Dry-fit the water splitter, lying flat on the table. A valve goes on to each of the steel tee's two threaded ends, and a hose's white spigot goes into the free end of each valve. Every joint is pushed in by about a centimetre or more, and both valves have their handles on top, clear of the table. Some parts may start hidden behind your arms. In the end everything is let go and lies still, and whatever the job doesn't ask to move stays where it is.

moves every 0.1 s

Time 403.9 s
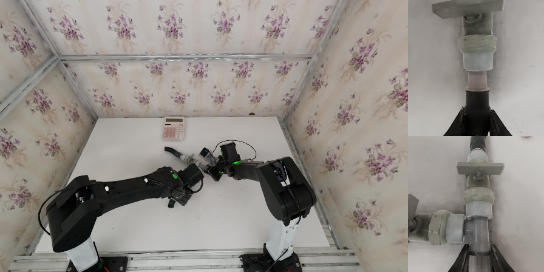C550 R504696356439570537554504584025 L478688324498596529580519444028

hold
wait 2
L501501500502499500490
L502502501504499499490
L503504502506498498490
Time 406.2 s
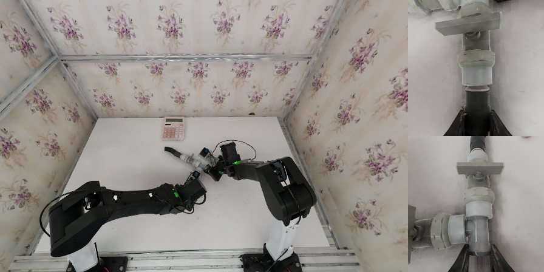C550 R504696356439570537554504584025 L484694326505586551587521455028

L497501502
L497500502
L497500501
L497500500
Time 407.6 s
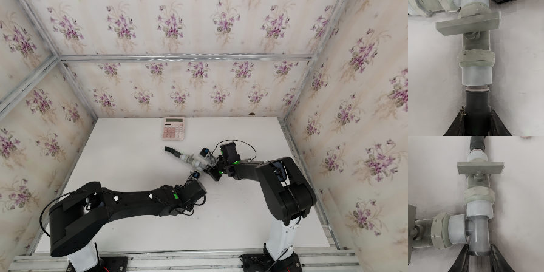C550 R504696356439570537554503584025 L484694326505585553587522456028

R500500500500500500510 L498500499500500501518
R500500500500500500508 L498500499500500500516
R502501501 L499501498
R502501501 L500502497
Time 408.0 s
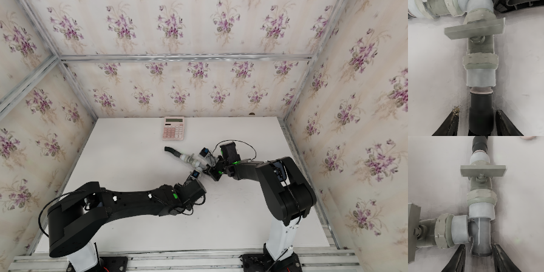C550 R503695356437569536554504584034 L483693327505584555588523457044

R502501501 L501503496
R502501501 L501504496
R505497499 L501499494
R509494497 L501494491
R511490496 L501489490
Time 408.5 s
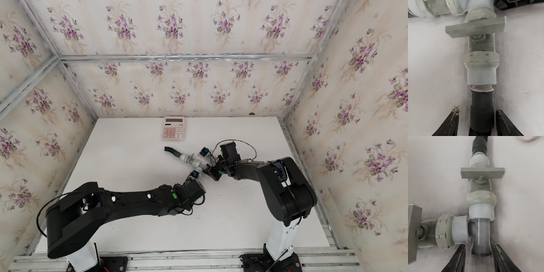C550 R503695356437569536553504584034 L483693327505584554588523457044

R513488494 L500486489
R516485489498500498500 L500480486
R520482486496500498500 L500473484
R523474484496500498500 L501462484
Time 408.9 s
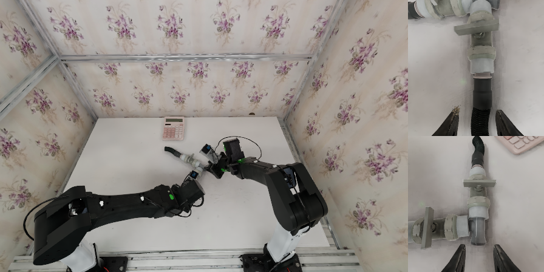C550 R506686355437567539554502584034 L482686323505584554587522456044

R523469483496500498500 L502453485
R517479486496500498500 L501466489
R511492489495499498500 L497482492499498502500
R507504491494499498500 L495498495498498504500
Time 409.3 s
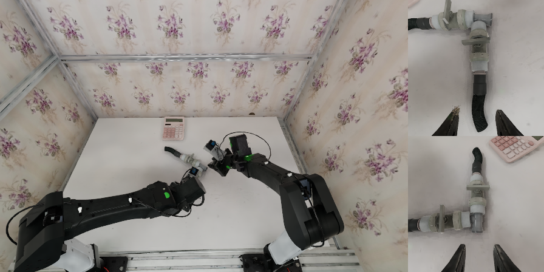C550 R509677353437567539554501584034 L483676320508584554588520456044

R507509493494500498500 L496501497499498504500
R506507496496500498500
R506505497497500499500 L502498500
R505504498 L503499501
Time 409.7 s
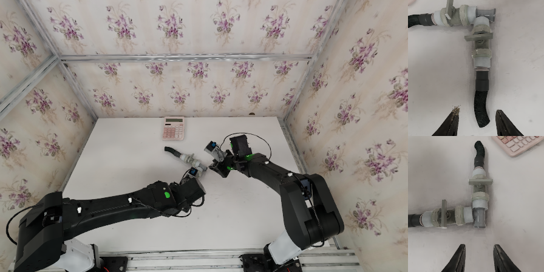C550 R510679351438569537554503584034 L482676320506584553588521457044

R503503499 L502501501
R501502499 L500504500
R499502500 L499503499
hold
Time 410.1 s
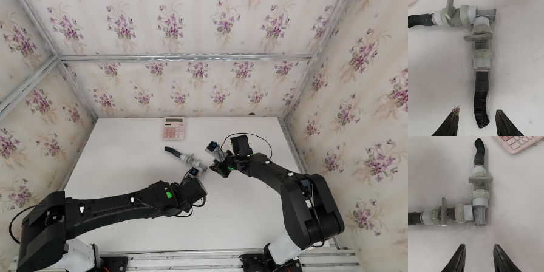C550 R511679351438570536553504584034 L483676320504584553588522458044

hold
hold
hold
hold
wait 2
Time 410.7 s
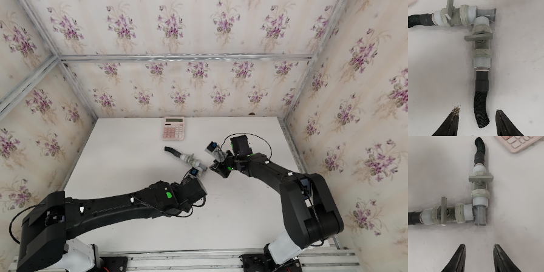C550 R511679351438570536553504584034 L483676320504584553588522458044

hold
hold
hold
hold
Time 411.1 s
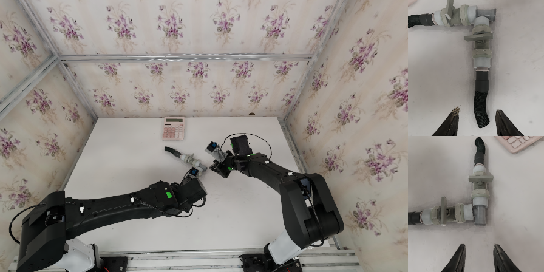C550 R511679351438570536553504584034 L483676320504584553588522458044

hold
hold
hold
hold
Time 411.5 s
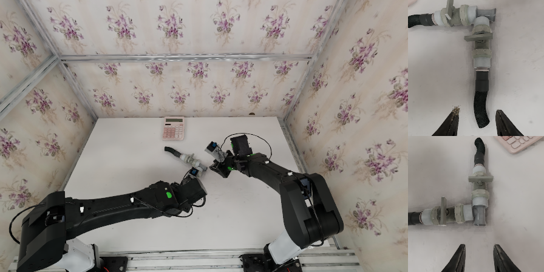C550 R511679351438570536553504584034 L483676320504584553588522458044

done
